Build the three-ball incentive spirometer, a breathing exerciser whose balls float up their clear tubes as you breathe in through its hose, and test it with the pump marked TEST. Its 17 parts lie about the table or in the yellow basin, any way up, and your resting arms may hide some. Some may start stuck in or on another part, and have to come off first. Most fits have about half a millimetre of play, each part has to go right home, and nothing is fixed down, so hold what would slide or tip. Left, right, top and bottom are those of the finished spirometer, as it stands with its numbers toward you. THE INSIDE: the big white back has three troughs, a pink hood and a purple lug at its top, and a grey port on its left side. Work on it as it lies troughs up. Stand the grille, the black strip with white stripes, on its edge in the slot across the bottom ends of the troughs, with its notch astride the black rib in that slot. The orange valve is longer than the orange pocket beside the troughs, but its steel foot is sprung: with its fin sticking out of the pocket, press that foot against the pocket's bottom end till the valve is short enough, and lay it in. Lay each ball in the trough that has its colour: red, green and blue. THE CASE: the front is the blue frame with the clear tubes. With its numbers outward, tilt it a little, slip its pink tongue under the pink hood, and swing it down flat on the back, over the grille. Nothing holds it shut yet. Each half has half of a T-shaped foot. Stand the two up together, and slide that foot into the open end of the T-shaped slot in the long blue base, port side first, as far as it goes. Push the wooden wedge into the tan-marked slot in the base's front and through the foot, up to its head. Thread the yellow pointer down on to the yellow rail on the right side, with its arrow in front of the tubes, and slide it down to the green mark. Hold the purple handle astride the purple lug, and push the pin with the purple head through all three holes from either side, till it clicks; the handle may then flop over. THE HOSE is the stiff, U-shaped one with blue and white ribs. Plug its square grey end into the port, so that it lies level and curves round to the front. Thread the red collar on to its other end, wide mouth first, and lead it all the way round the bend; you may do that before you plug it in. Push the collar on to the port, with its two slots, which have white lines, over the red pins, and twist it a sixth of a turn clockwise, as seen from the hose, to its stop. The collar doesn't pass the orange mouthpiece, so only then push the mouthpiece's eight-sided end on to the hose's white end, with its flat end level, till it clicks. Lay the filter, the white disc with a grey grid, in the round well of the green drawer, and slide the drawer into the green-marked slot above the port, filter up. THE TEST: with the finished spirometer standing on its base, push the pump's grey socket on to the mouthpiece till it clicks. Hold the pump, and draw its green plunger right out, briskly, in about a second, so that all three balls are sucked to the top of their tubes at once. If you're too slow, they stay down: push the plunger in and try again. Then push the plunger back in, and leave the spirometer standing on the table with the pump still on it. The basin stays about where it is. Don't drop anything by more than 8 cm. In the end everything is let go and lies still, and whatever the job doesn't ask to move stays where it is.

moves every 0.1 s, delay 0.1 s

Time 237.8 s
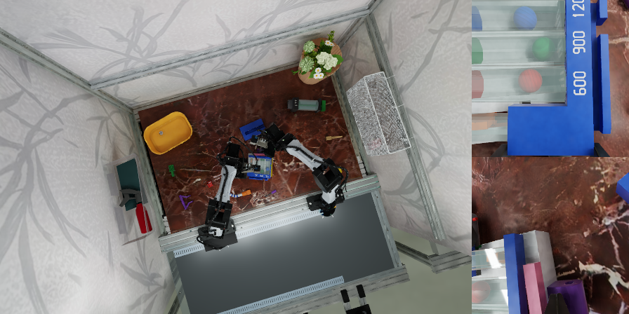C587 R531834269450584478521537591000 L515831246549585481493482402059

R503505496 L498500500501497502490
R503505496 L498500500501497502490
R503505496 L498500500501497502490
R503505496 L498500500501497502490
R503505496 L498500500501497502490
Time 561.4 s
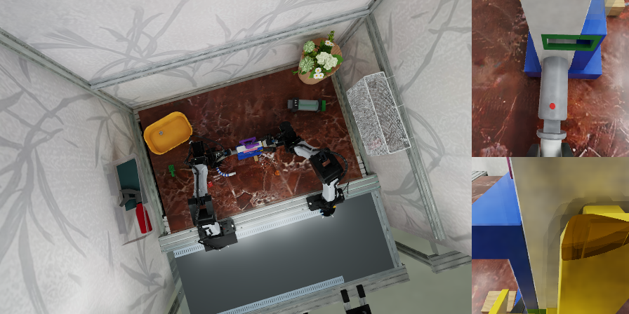C587 R527828274407529477475497597041 L485832267562576520533497406015

L509501502502501500490
L508501502
L508501502
L508501502
L508501502
L508501502
L508501501
L507501501
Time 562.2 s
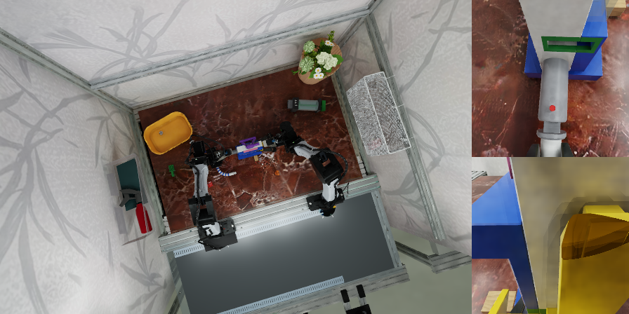C587 R527828275407529478476497597041 L485833268562576521534498406015

R499500498 L506500500
R499500498 L506500500
R499500498 L506500499
R499500498 L506500499
R499500498 L506500499
R499500498 L506500499
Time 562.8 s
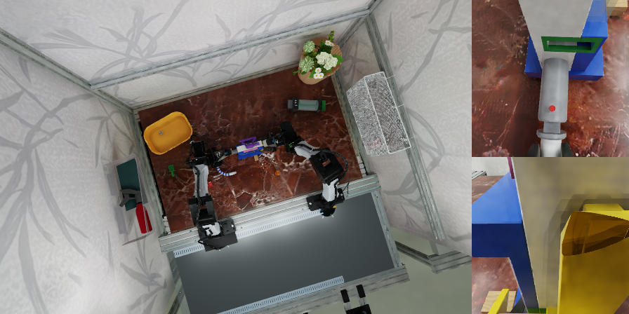C587 R527828275407529478476497597041 L485833268562575521534498406015

R499500498 L506500499
R499500498 L506500499
R499500498 L506500499
L506500499
L505500501502503497490
L504500502503505494490
L505500502502508497490
L507500502501510499490
L508500502500506501490
L509501502500502503490
L509500502501498500490
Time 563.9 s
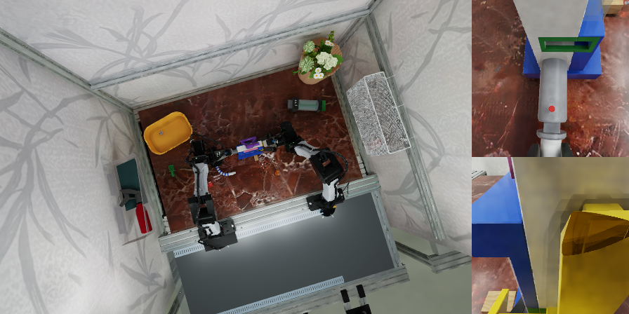C587 R527828275407528478476497597040 L485833268562576519531499405015

L509501503501496498490
L510501503502500495490
L511500503503504493490
L512500503502507495490
L512500503501510498490
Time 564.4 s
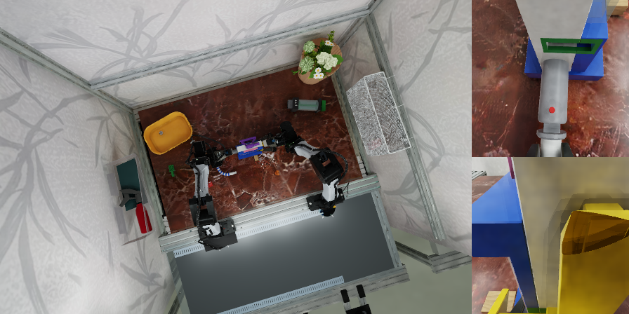C587 R527828275407529478476497597040 L485833268561576521534499406015

L512500503500507500490
L512501503500503502490
L511501503501501499490
L510501503502501496490
L509501502502502496490
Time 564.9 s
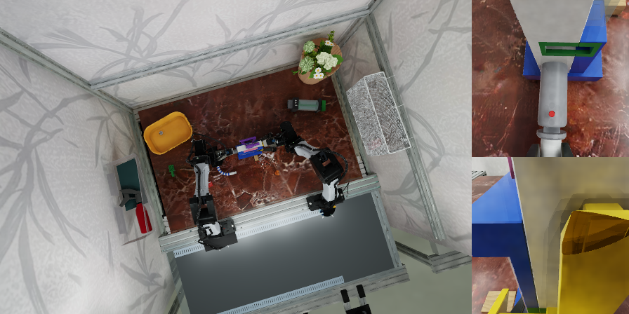C587 R527828275407529478476497597040 L486833268561577519532498405015

L508501502502502497490
L508501502502502497490
L508501502502502497490
L508501502502502497490
L508501502502502497490
L508501502502502497490
L508501502502502497490
L508501502502502497490
L508501502502502497490
L508501502502502497490
L508501502502502497490
L508501502502502497490
L509501502502502498490
L510501502
L509501503502499496490
L509501503503496493490
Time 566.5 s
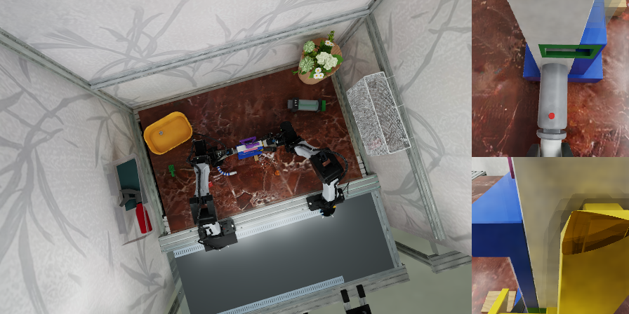C587 R527828275407529478476497597040 L486833269561577520532499405015

L509501503503499491490
L510500503503503489490
L511501503502507492490
L511501503501509494490
L511501503500506498490
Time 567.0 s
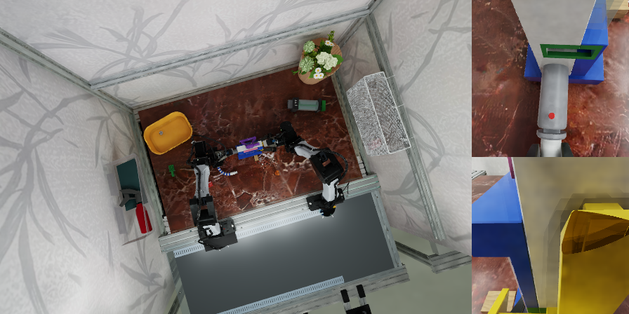C587 R527828275407528478476496597040 L486833268562576521534499406015

L511501503500503500490
L510501503502502497490
L509501503502502495490
L510501503502502495490
L510501503502502495490
L510501503502502495490
L510501503502502495490
L510501503502502495490
L510501503502502495490
L510501503502502495490
L510501503502502495490
L510501503502502495490
L510501503502502495490
L510501503502502495490
L510501503502502495490
L510501503502502495490
L511497502502502494490
L511494501502503493490
L513494500502504494490
L515494500501506495490
L516494501501504496490
L516494501501502497490
L515494502502501495490
L514493502502501493490
L515493501503504493490
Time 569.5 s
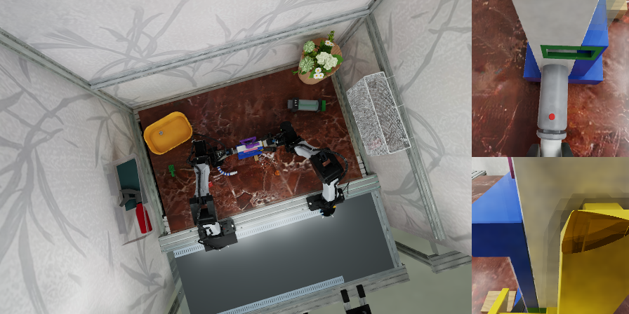C587 R528828275407528478476497597040 L486833268562576520534498406015

L515493501503507492490
R499500498 L516493501503506493490
L516493501502505495490
L516493501502504494490
L516493501502504494490
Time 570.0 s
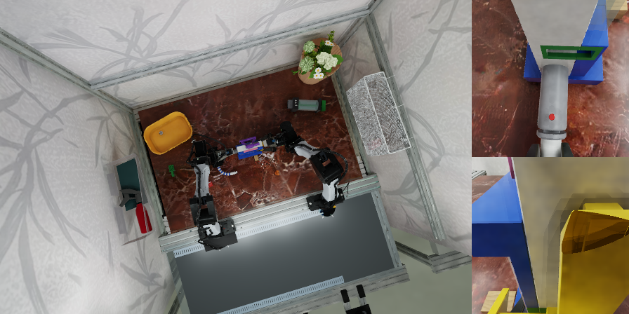C587 R528828275407528478476496597040 L486833268562576521533498406015

L516494501502504494490
L516493501502504494490
L516493501502504494490
L516493501502504494490
L516493501502504494490
R499500498 L516494501502504494490
L516493501502504494490
L516493501502504494490
L516494501502504494490
R499500498 L516493501502504494490
L516494501502504494490
L508497501502503494490
R499500498 L502499500502502494490
L498501500502502493490
L498501500502502493490
L498501500502502493490
L498501500501501494490
L498501500502501495490
L499501500504501495490
L502500500501501494490
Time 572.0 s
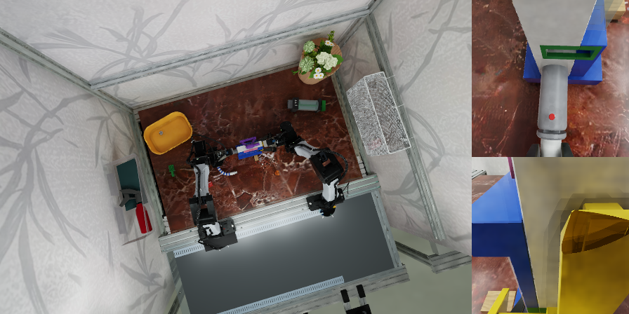C587 R527828275407528478476496597040 L486833268563575521533499406015

L505499501498502493490
L505499500497502494490
L507498501501502495490
L510497501506502495490
L511497501502502493490
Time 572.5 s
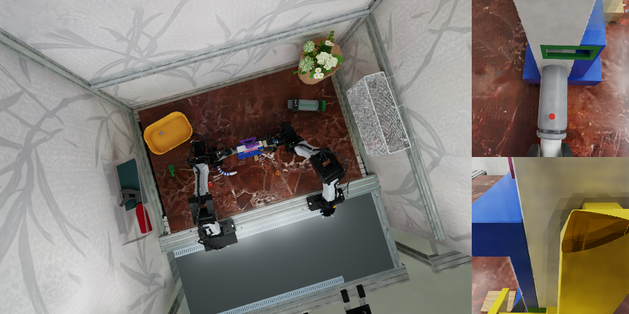C587 R527828275407528478476496597040 L486833269565574521532498405015

L513496501496502492490
L513495501500503493490
L514495501506504494490
L514495501502503493490
L513495501497503492490
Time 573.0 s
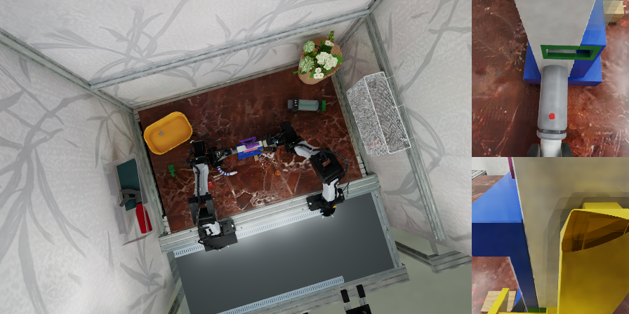C587 R527828275407528478476496597040 L486833269565573521533499406015

L513495501498503493490
L514495501501503494490
L514495501503503494490
L514495501502503494490
L514495501502503494490
L514495501502503494490
L514495501502503494490
L514495501502503494490
L514495501502503494490
L514495501502503494490
L514495501502503494490
L513495501502503494490
L514495501502503494490
L514495501502503494490
L513495501502503494490
L511496501500503494490
L508498501497502494490
L507498501496502494490
L508498501494502494490
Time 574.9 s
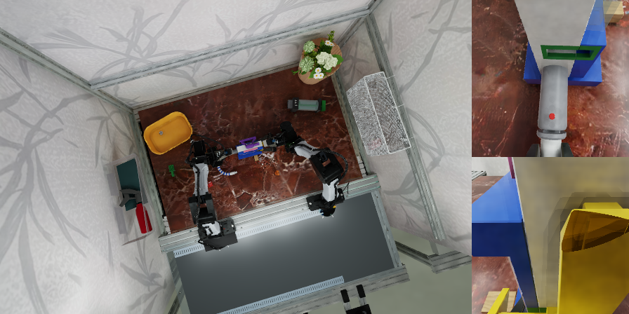C587 R527828275407528478476497597040 L487833269565573520532497405015

L509497500494502493490
L511497500497502494490
L512497500501502494490
L513497500499501493490
L514496500496501492490
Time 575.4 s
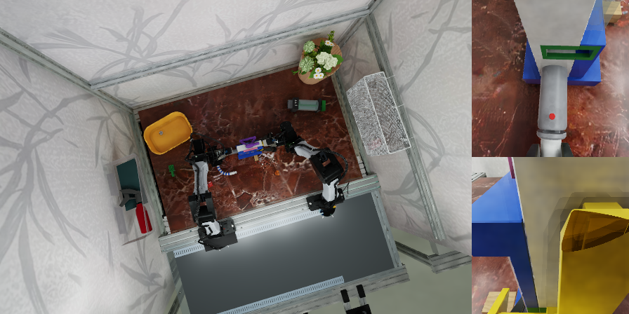C587 R527828275407528478477499597040 L486833269566573518531495405015

L513497500498501493490
L513496500499501493490
L513497500499501493490
L513497500499501493490
L513497500499501493490
L513496500499501493490
L513496500499501493490
L513497500499501493490
L513497500499501493490
L513497500499501493490
L513497500499501493490
L514497500499501493490
L513497500499501493490
L513497500499501493490
L513496500499501493490
L506498500500501496490
L500499500501500499490
L497500499502500500490
L498500499502500500514
L498500499
L497500499
L496502496498499501490
L498502496498499501490
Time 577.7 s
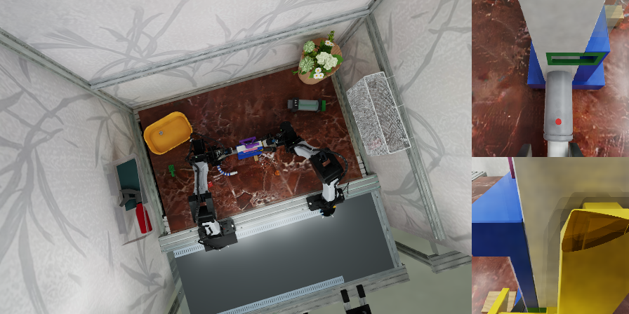C587 R527828275407528478476497597040 L487832270567572519530498405026

L499502497498499502494
L501501500
L503500501500500501500
L505500501
L508499502500501500500
L510499502
L511498502501501499500
L512498502
L512498502
L512498502
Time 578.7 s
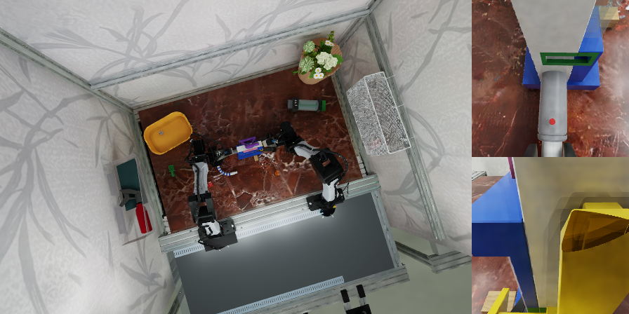C587 R527828275407528478476497597040 L487833269567571519530496405018

L512498502
L512498502
L512498502
L512498502
L512498502
L512498502
L512498502
L512498502
L512498502
L512498502
L512498502
L512498502
L512498502
L512498502
L506499501
L501500500500500500500
L501500500500500500507
L502500500500500500507
L502500500
L503500498
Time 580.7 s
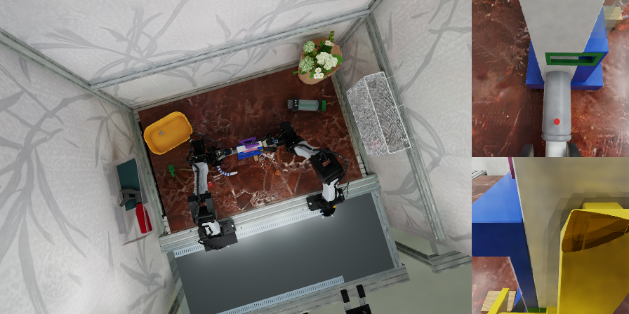C587 R527828275407528478476496597040 L487832269567571520531498405025

L503500498
L503500498
L502500498
L502500498
L498495496
L493490495
L486483493
L479475492
L472470490499499501530
R502500504 L464471487498498504530
R504500508 L462487472493496513516
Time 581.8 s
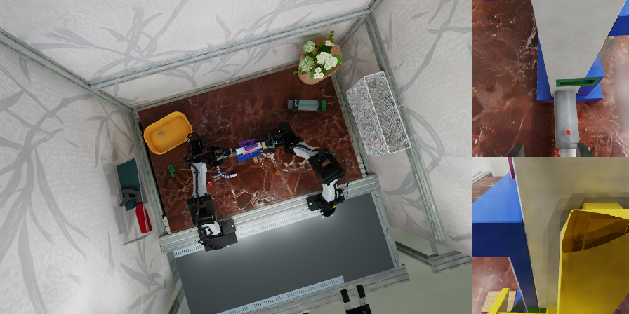C587 R526828272407528475473497596040 L487825269571567520527500404046

R505500508 L465501459488495520500
R504500508 L468512450485494526500
R504500508 L465519447482492530500
R503500506 L463522447481492532500
R502500505 L463523447481491533500
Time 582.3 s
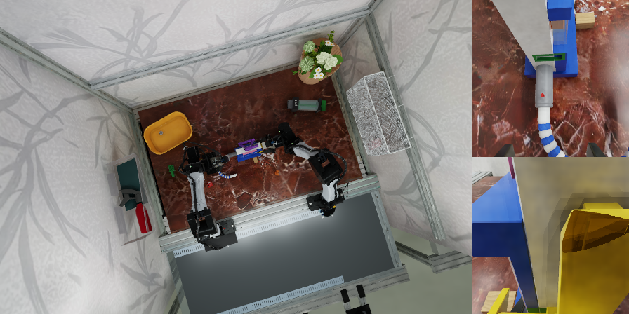C587 R526828272407528475473497596040 L481820259560577520531501405054

R502500505 L461522446481491533500
R502500505 L460521446481490534500
R502500505 L459519449482490533500
R502500505 L461517452482490531500
R502500504 L462515457484491528500
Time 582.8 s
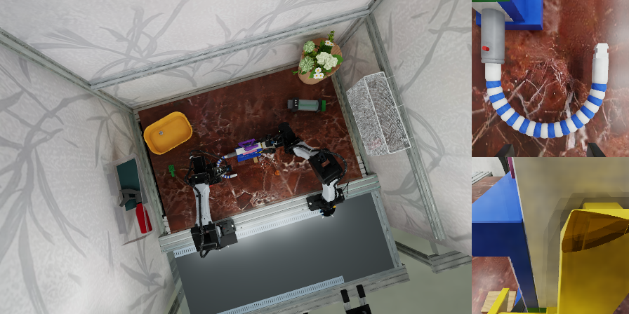C587 R526828272407528475473497596040 L476823244536593513535500406054

R501500504 L465512466486492523500
R500500503 L466511468487492521500
L468509470488493519500
L470508469488493519500
L471507471489494518500
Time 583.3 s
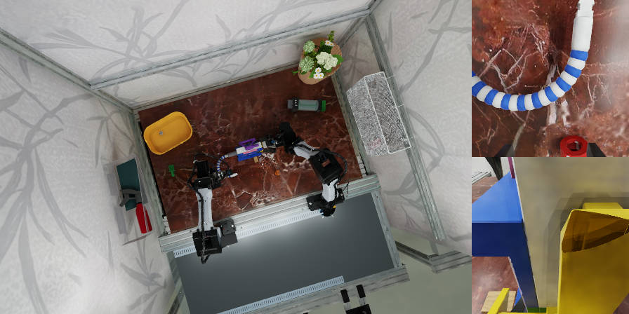C587 R527828273407528475474498596040 L473825237521597508539499408054

L472507472489494517500
L471507472489494517500
L472506472489494517500
L473505474489495516500
L474504476490495514500
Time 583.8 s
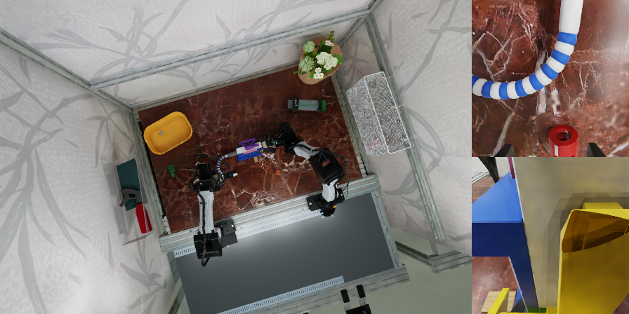C587 R527828273407528475474498596040 L472825234514599506541500409054

L474504479491495513500
L475504480491495512500
L476504480491496512500
L476504481491496512500
L478504483492497511500
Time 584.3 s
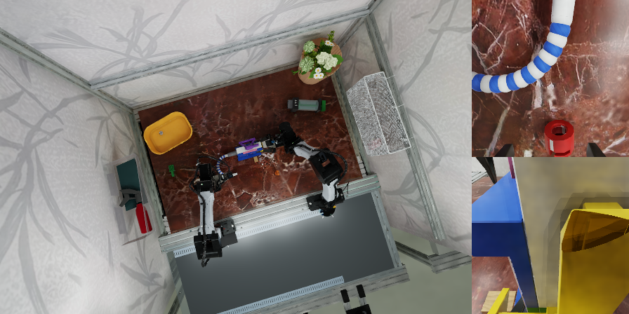C587 R527828273407528476474497597040 L470825232511599504542499409054

L481503487494497509500
L484502492496498508500
L489501496498499506500
L494500499499500504500
L497500500
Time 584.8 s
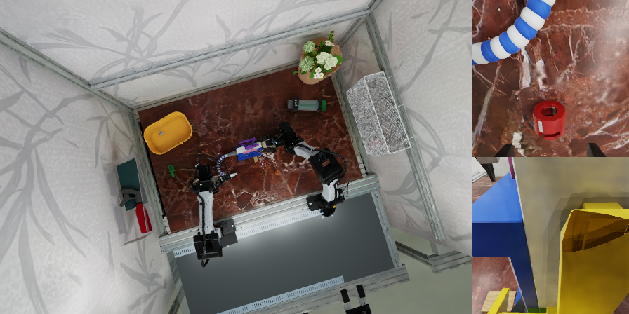C587 R527828273407528476474497597040 L466826228503600498544497410054

hold
hold
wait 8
L500508501500499499500
L499517501500498500500
L499516501
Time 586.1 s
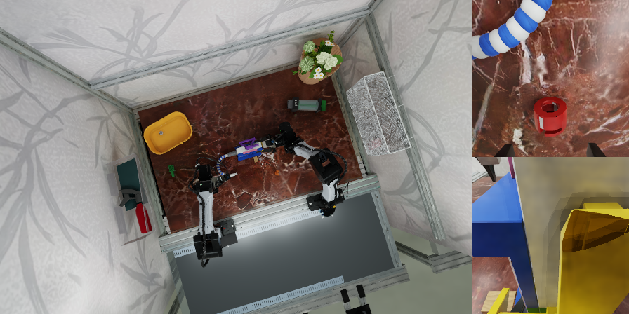C587 R527828273407528476474497597040 L465826228501600498544497410054

L498519500499497500500
L498518502
L497519502
L498518502
L498515503
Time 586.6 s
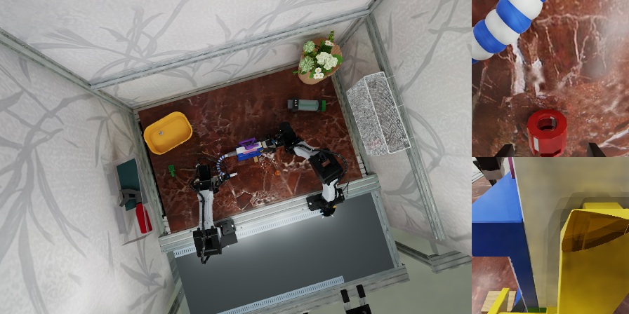C587 R527828273407528476474497597040 L465833227501600496546496411054

L499512502
L499512502
L499513501
L499513500
L499510500
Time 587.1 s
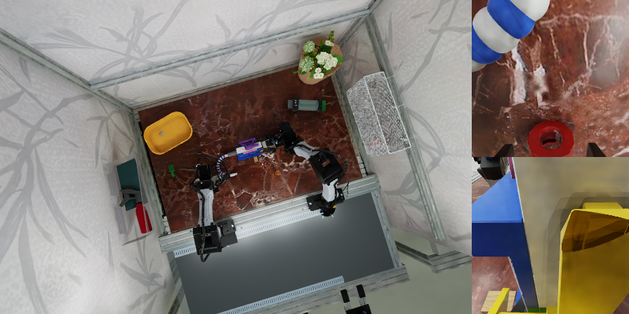C587 R527828273407528476474497597040 L465836228501600497546497411054

L499507500
L499505500
L500505499
L500505499
L500505498
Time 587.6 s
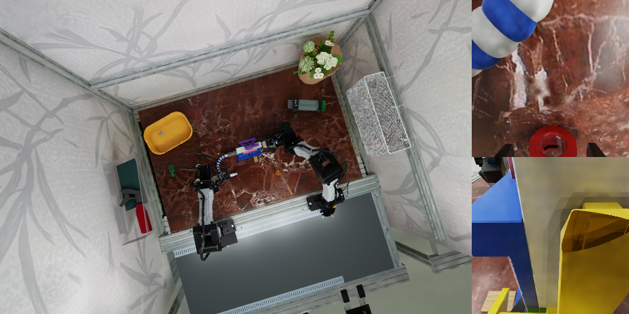C587 R527828273407528476474497597040 L465837228501600498546498411054

L500504498
L500503499
hold
L499501500500499500470
L499500500500499500470
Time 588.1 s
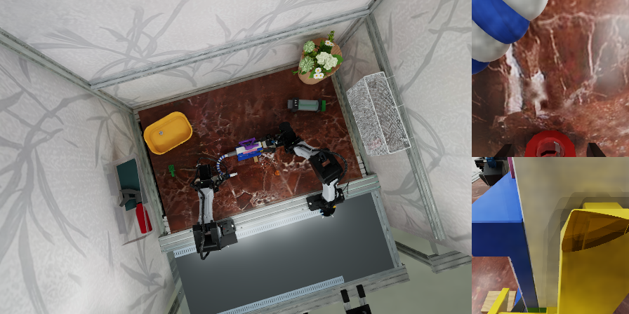C587 R527828273407528476474497597040 L465838228501600497547497412047

L500500500500499500484
L500500500499500500493
L500500500500500500493
L500499500500500500493
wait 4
L500488500
L500476500
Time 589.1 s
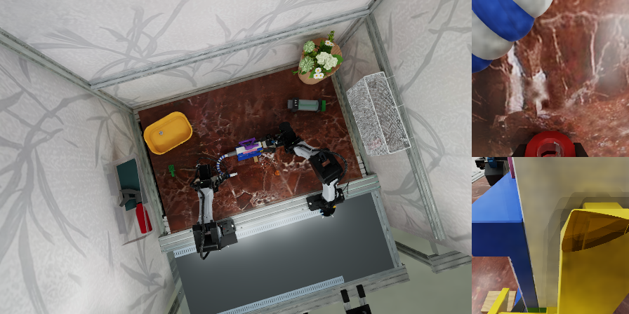C587 R527828273407528476474497597040 L464838228501600497548496412033

L503463501
L505454504502501500490
L516446506501502500490
L527443506500503499490
L541446508499504498490
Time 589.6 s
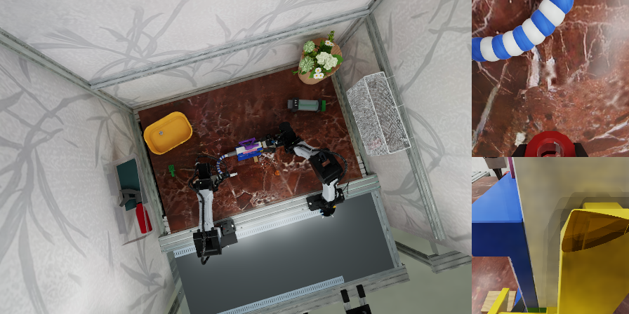C587 R527828273407528476474497597040 L466825230501600498547497412033

L547450507499504498490
L548464505498503498490
L546478505497502498490
L541489505496501498490
L540501508497501498490
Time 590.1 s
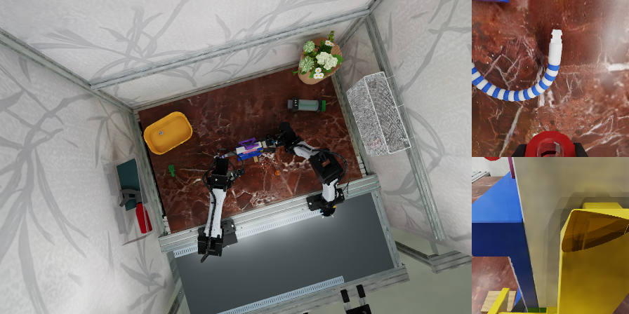C587 R527828273407528476474497597040 L484810236503600499539498408033

L540506511499501498490
L540510513501502498490
L539516516502501498490
L537520519504501497490
L535522519504501497490
